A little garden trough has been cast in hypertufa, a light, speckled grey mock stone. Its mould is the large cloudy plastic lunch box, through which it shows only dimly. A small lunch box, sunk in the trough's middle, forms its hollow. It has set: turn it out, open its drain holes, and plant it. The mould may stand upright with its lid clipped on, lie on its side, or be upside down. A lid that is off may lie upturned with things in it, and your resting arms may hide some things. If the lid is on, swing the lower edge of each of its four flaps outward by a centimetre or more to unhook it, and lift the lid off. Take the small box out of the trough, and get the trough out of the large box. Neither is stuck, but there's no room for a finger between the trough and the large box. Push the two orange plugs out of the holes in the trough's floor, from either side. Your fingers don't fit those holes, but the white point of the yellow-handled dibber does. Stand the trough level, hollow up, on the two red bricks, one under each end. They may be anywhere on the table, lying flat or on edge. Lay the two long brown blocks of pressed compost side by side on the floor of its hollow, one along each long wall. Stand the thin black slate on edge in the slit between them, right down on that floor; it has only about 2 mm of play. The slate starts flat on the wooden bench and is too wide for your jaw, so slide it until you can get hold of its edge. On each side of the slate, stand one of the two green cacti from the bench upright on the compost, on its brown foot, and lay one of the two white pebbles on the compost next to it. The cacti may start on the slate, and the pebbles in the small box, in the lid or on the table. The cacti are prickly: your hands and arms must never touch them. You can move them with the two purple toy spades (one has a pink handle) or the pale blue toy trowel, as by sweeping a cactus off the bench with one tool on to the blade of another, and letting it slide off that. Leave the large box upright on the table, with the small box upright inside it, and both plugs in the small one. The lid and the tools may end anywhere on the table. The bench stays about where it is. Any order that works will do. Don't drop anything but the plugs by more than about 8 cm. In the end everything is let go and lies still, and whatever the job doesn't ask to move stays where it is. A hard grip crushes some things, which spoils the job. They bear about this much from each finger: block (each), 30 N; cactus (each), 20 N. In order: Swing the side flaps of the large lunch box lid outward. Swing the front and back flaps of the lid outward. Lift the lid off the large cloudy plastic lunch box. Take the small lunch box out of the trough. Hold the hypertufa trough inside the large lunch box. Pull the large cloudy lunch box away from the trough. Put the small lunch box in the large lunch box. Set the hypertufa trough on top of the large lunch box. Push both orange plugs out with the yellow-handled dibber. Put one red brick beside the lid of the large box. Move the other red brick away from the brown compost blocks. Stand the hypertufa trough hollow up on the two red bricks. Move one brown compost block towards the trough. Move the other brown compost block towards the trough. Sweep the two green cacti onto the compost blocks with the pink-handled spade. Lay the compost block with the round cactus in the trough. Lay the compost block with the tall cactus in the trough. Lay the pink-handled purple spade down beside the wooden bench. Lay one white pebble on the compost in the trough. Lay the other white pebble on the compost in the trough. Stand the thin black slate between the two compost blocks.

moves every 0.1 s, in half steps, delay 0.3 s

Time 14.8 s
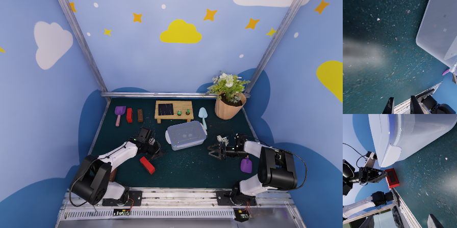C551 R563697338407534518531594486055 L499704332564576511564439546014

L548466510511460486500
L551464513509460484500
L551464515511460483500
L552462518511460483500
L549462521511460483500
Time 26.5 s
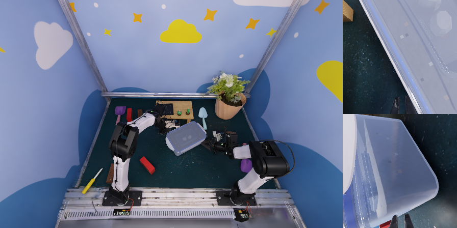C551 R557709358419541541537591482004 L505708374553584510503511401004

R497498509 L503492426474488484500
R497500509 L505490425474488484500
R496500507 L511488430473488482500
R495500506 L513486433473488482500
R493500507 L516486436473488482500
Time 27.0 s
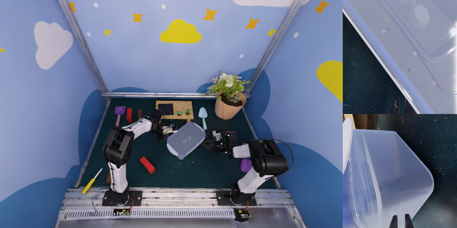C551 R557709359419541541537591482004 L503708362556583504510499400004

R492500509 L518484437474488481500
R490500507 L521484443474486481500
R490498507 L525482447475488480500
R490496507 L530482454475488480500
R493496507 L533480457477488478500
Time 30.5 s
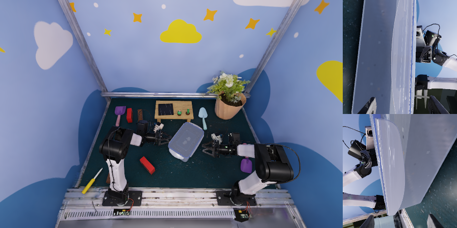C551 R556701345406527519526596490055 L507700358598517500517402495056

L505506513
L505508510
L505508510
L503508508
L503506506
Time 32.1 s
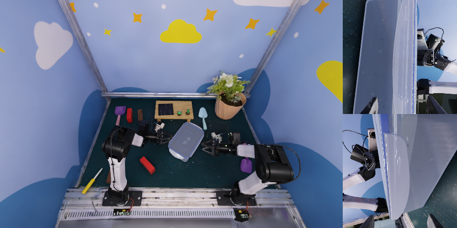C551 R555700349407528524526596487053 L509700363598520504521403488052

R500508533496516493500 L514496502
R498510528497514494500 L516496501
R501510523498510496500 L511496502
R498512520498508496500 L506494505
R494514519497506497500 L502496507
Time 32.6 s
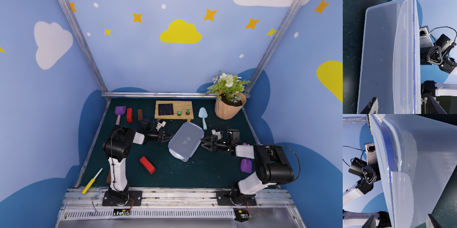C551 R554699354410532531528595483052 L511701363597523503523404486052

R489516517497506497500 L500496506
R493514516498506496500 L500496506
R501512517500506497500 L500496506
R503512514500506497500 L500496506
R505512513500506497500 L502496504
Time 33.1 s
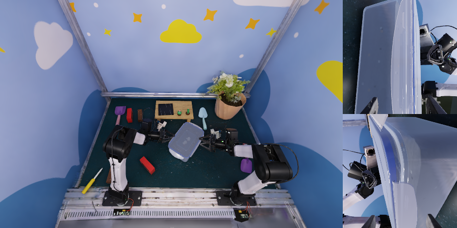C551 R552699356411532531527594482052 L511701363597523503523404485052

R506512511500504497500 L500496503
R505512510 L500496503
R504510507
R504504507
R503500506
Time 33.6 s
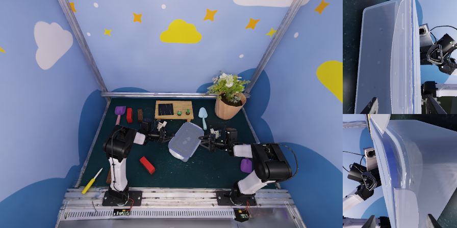C551 R552700357411532532527594481052 L512701363597523504523404485052

R502498504
hold
hold
hold
R500498503501500499495 L501500499
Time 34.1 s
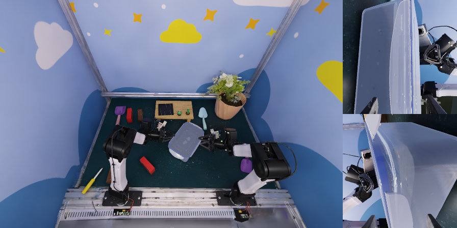C551 R552701357412533533528594481052 L512701363597523504523404485052

R499498504500500500495
R499500504 L504500498500500500495
R499500504 L506500497500500500495
R499502501 L506500497
L506500497
R499502499499502499495 L503500497500500500495
R499502499499502499495 L503500497500500500495
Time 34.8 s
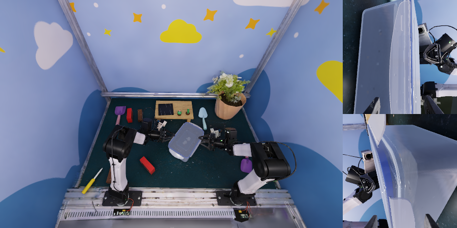C551 R552701358412533534528594482047 L512701363597523504523404485047

R499500499500500500494 L503500497500500500494
R497500497499500501494 L501502496500500500494
R498500496499500501494 L500502497500500500494
R498500496499500501494 L498502496500500500494
R498502496499500501494 L498504496499500501494
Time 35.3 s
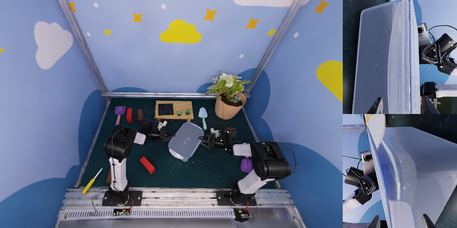C551 R553701359412534534529594481039 L512700363597522504523404485038

R498502496499500501494 L498504496499500501494
R500502494500498500494 L499502499499500501494
R498500496500498500494 L500502497499500501494
R498498496500498500494 L500500497500502500494
R498498496500498500495 L499500499500500500495
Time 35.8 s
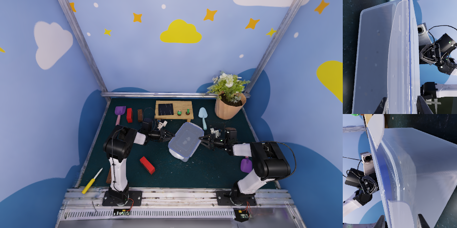C551 R553701359413534535529594480030 L512701363597523504523404485029

R498498496500498500495 L499500499500500500495
R498498496499498499507 L499500499502500504507
R498498496497498494500 L499500499505500510500
R500498494493498490500 L497500500510500518500
R500498497490500485500 L497500503515500522500
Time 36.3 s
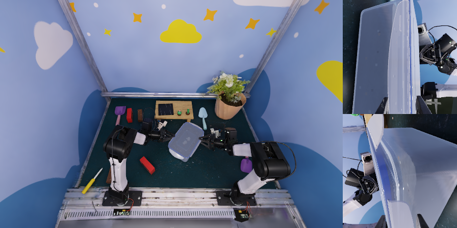C551 R553701359413534535529594481029 L512701363597523504523404485028

R503498500485500481500 L497498506522500529500
R503498500482502478500 L499498507527500533500
R504498498481502477500 L497498509528500537500
R503498497479502475500 L499496507531500537500
R503496497478502474500 L499496507532500539500
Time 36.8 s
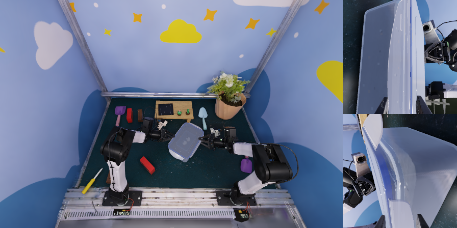C551 R553701358415542532537590478030 L512700363594534505534408479029

R503496497477504475500 L500496508532500539500
R504498496477504475500 L502496507532502539507
R505498494477506475507 L503496506531504537500
R504500493478506479500 L504496504528504532500
R504504493480506481500 L506496503523506525500
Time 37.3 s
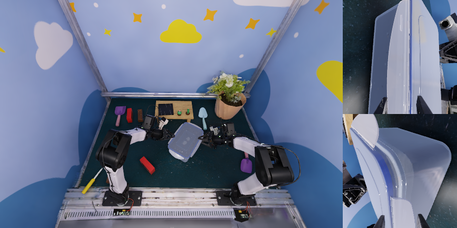C551 R553700359422556527549582471031 L511700363584552513553422469030

R504506493483506486500 L507498501517506516500
R504508493487506491500 L508498500512506511500
R504510493487506493500 L511498500507506507500
R504510493489506495500 L511498500506506505500
R504508493489506495500 L511500500506506503500
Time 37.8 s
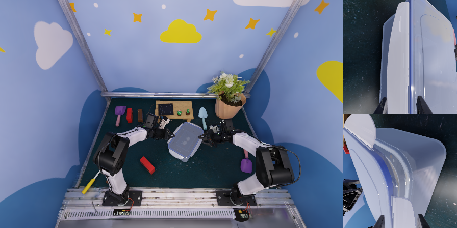C551 R553699359427564524556576467032 L510699364576562519563433461030

R504508493489504495500 L511500500504504501500
R503506494490504496500 L510500498
R503506494491504497500 L510500498
R503506494493504499500 L510500498
R501506496494504500500 L510500498
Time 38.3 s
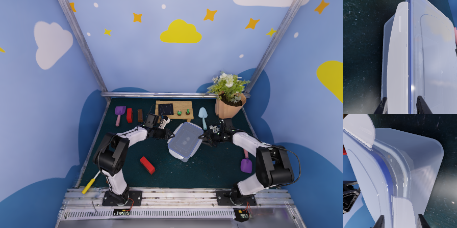C551 R553699358429566523557574466032 L510699364576563519564435460030

R503504497 L510500498
R503504497 L510500498
R503504497 L510500498
R503504497 L511500497
R503504497 L511500497
R503504497 L511500497
R503504497 L511500497
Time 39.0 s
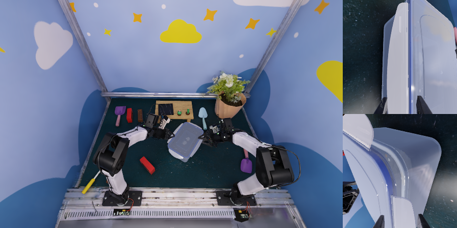C551 R553699358429566523557574464032 L510699364575563519564435459030

R501504499 L511500497
R501504499 L511500497
R501504499 L510500495
R501504499 L510500495
R501496499494500495500 L511492497
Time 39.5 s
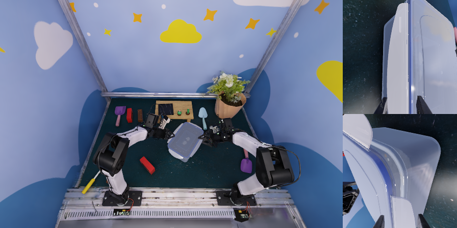C551 R553699358429566523557574463032 L510699364575563519564436458030

R503486497490500488500 L511484497
R503474500490500485500 L510472495
R501464501493498487500 L510462495
R499456501497496492500 L510450495
R499450504504494496500 L510442495
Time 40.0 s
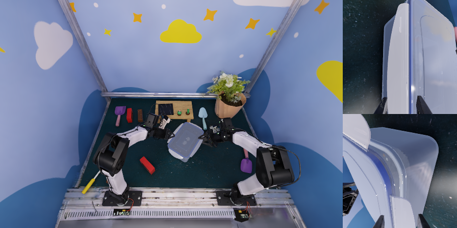C551 R553698357432571520559569458032 L510699364575564519565436458029

R497446509513494504500 L508436497
R495440511524492512500 L510432498503502494500
R492438514535490524500 L510434498503504494507
R488438516544488535500 L511436500504502493500
R484442520551486542507 L510444501504502493500
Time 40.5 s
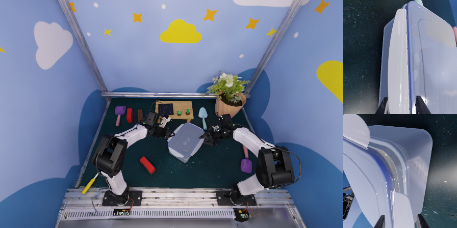C551 R554694355434573517559564451029 L510694364573566518566437460027

R478440529558486546500 L509450503504502493507
R477436536562484545500 L507454504504500493500
R476430538567484546507 L509458505504500490500
R476426540568484542500 L509460505504500490507
R477422539569482537500 L510460507505502489500
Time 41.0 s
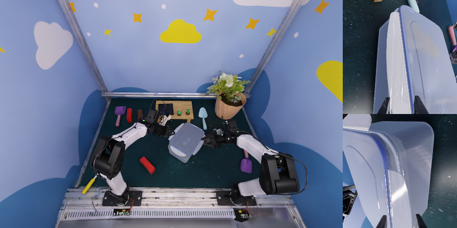C551 R555695353424560524544575452026 L510690363573566517567438459023

R479418540565482528507 L510460507505502489500
R483422539559482519500 L510460507505502489507
R484428534554484512500 L511462505505502489500
R485438525547484508507 L509470503503502491500
R485444519543482507500 L508480500500502492507
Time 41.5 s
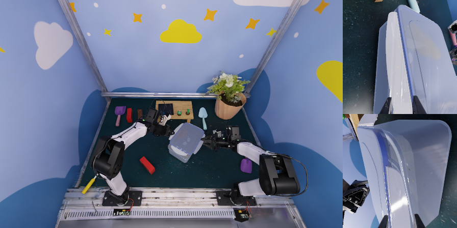C551 R554694355416544532530587460022 L510689363573566518567438459019

R485448516541482506500 L510488498498502493500
R485450513540482504507 L508494494500504494500
R486454512537484505500 L510496495498504496507
R486458509531486505500 L511498494
R487462507527486503500 L511498494
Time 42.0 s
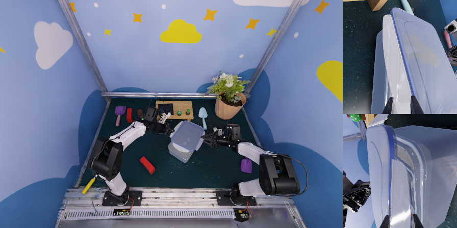C551 R554692357415540535529590467020 L510686365574564520566437459016

R486464506524488503500 L513498493
R486466506523488505500 L513498493
R486466506523488505500 L513498493
R487466505521488504500 L511498491
R487466505521488504500 L511500491500506497500
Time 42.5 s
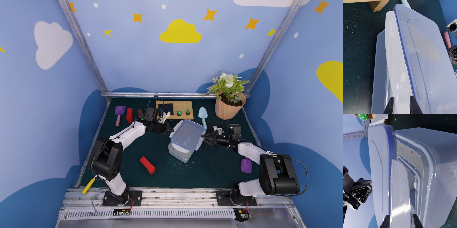C551 R554691358415539535529591470020 L510685365574564520566437459014

R487468505521488504500 L511500491500506497500
R489468500523488502500 L514500488503506497500
R491466497523488499500 L517500485506506497500
R494468492525490496500 L521502481508508497500
R497470486527492492500 L525508477513510498500
R501480479527492489500 L530516474517512499500
R503494473524494484500 L534526469520514499500
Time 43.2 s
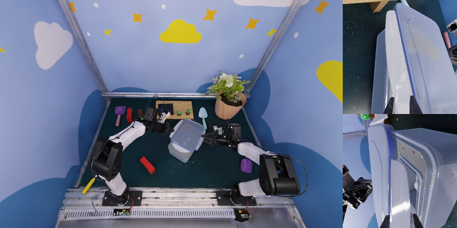C551 R554690358415538536529592473020 L510684365574564521566437458014

R505506469522496482500 L537530469524514501500
R508512469521498481500 L540530472527516501500
R508516471521498481500 L540526475528516499500
R506518476521498481500 L542524479531514499500
R501512484517496485500 L536512485527512498500
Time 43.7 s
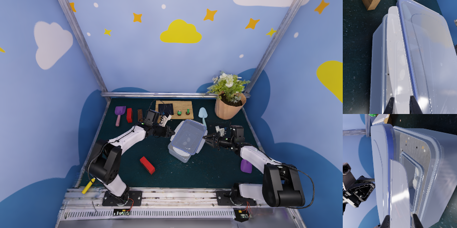C551 R556689353418541540536591481020 L512688360575562523564440452014

R501512487517496488500 L534508488525512496500
R500510492515496490500 L534502490524512495500
R498512490515496490500 L532504489522512494500
R498512493514494491500 L531504491521512495500
R496512496515494492500 L531504493521512495500
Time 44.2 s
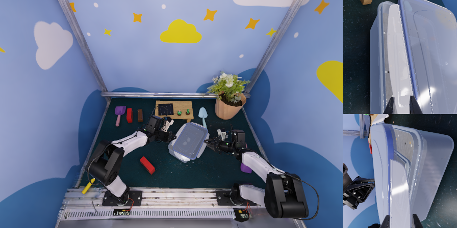C551 R558692349422545544543589483020 L514694358574562525564445446014

R496510499514494494500 L530502495520512494500
R494510497513494495500 L530504495518510495500
R494510500511494494500 L530506495515510495500
R493510499511494494500 L528506493513510495500
R493510499510492495500 L528508493513510495500
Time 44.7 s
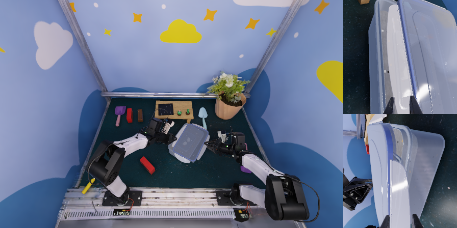C551 R559695348423546545544588485020 L515696357575561527563447443014

R493508499510492495500 L527508492511510497500
R493506499510492495500 L527508492510510495500
R491504497510492495500 L527506492510510495500
R491504497510492495500 L527506492510510495500
R493504496510492495500 L528508491508510497500
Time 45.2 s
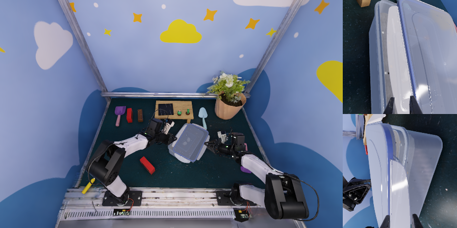C551 R559696348424546545544588485020 L515696357575560528563448443014

R493504496510492495500 L528508491508510497500
R493504496510492495500 L528508491508510497500
R493504496510492495500 L528508491508510497500
R491508497508492497500 L528510491508510497500
R491512497510492495500 L525512491508510497500
R491514497508492497500 L527514489508512497500
R493516496508492497500 L527514489508512497500
R491516497510492495500 L528514491508510497500
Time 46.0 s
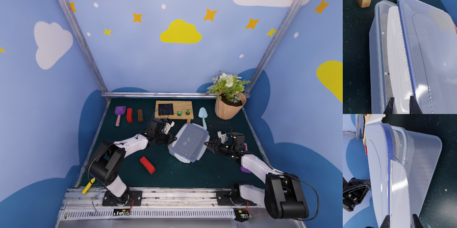C551 R559696349424546545545588485020 L515696358575560528563448442014

R491516497511492497500 L528516491510510495500
R494510497508494497500 L520514494506508497500
R494504497506496500500 L511512497503506497500
R496498499503496500500 L503510500500502500500
R499498499501498501500 L496510502497500500500
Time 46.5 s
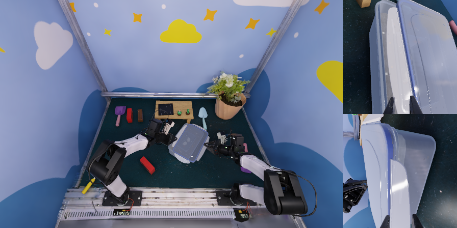C551 R560699348424547546545588484020 L515697358575559529563449442014

R501496499503498500514 L497506500497500500514
R501496499503498500507 L497502500497500500507
R503496497503496500516 L483488498
R501492499506496500510 L469472495
R505492510504494504518 L462462500502494510500
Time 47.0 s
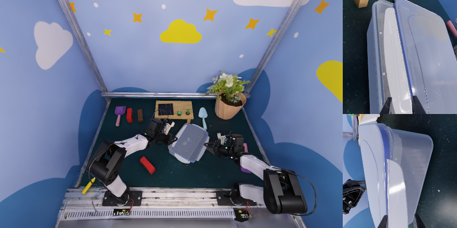C551 R560700348424547545544588482030 L515696357577558527561447441025

R508490521502492507512 L459464508503492517500
R511490532500490511518 L467488524501488534500
R511486538500488514512 L473514532497486550500
R510486534500486514517 L479530537496484562500
R508486529499484516511 L481548537494482571500
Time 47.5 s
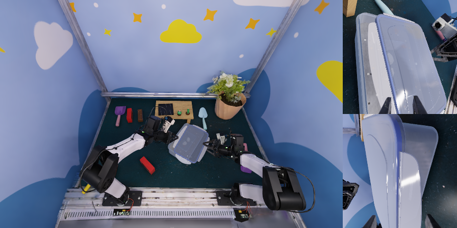C551 R559699349419543540539590481056 L515683355580556524557446437022

R502488527502486513511 L476564535491482577500
R496494521502490510506 L467568535491480580500
R498498511504494504500 L456568527492482567500
R493500513 L453564524495482564500
R491500519507500498500 L451562523495484564500
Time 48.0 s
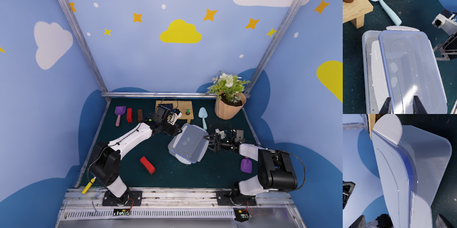C551 R559697354411534531529594480077 L521677361563573527569463438022

R488502519506500497500 L460552528498486561500
R492504517506502497500 L460550522499488551500
R495504517505502494500 L452552518497488550505
R495506517505504494500 L453550521497488550505
R492510517504504493500 L461546527499488551500
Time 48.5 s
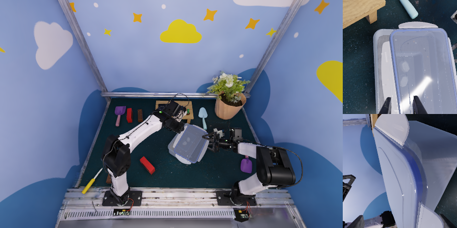C551 R556696355410532529527594480077 L523678364546584528577478440022

R494512519504504493500 L463546525500490552500
R498514520504506493500 L458548518499490548500
R502514518504506493500 L451550514498490542500
R505512518505506491500 L448550512498490537500
R508512515505506491500 L451546514500490533500
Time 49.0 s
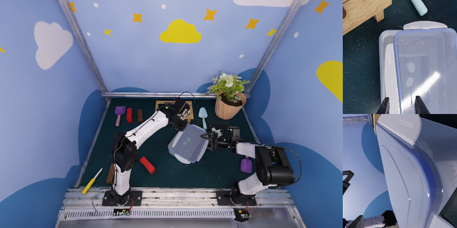C551 R554696355409531528526595481077 L525678367534590528580487441026

R506514514505506491500 L458544515501492528500
R506512514505506491500 L459542517502492527500
R506514514505506491500 L464538515502492524500
R506512511504506493500 L468526514503494520500
R504510507503504494500 L475516512503496514500
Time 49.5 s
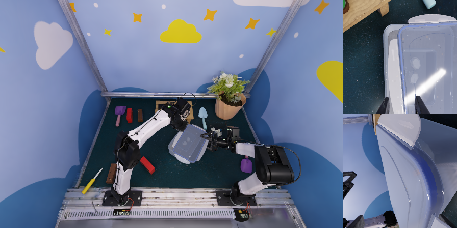C551 R554696356409531529526595481077 L522681367527592526582492443026

R503506503 L482508508503496508500
R501504501 L490504505
L496504502
hold
hold
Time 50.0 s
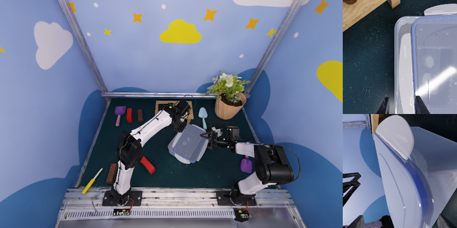C551 R555697358411533532529594482077 L519683368519594528583500444026

hold
hold
hold
hold
R500500497500500500494
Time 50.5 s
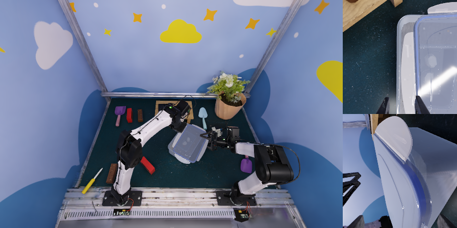C551 R555697358411534532529594482077 L519684368518594528583500445026

R500500497500500500494
R500500497500500500488
R500500497500500500488
R500500497500500500488
R500500497500500500488
R499498499500500500488
R500498500500500500488
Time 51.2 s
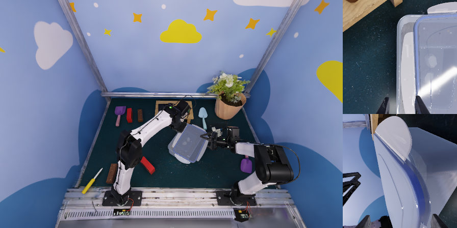C551 R555697358411534532529594482057 L519684368518594528583500445026

R500498500500500500488
R500498500500500500488
R500498500500500500488
R500498500500500500488
R500498500500500500488
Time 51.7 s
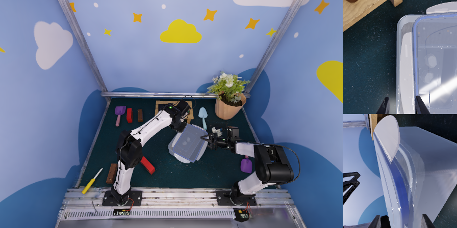C551 R555698357411534531529594482034 L519684368518594528583500445026

R500498500500500500488
R501498501500500500488
R501502501499500499488
R501508501497502497489
R503516497496502496490
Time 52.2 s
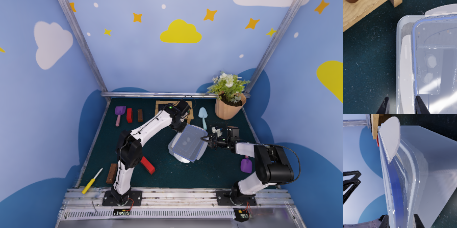C551 R554696358410532531528595484020 L519684368519594528583500445026

R504520496494502495490
R504522496494502495494
R504524496494502495494
R505514494496504493494
R505500494496504493504
